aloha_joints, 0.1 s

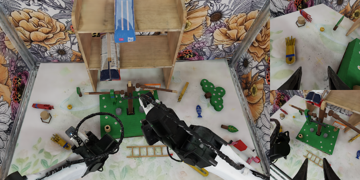R joints 52 80 88 -54 15 15, 264 -39 298, 63 36 -69, 50 -87 0, 30. L joints -43 84 39 -28 -55 -81, 281 229 82, 68 48 -55, 66 -73 17, 51. Camera -8 14 926, 53 -2 -85, -2 -100 1
[-0.742, 1.466, 0.680, -0.491, -0.952, -1.413, 0.54, 0.910, 1.405, 1.538, -0.941, 0.263, 0.265, 0.32]

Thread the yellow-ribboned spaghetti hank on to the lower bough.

[-0.678, 1.434, 0.676, -0.654, -0.862, -1.492, 0.56, 0.910, 1.405, 1.538, -0.941, 0.263, 0.265, 0.32]
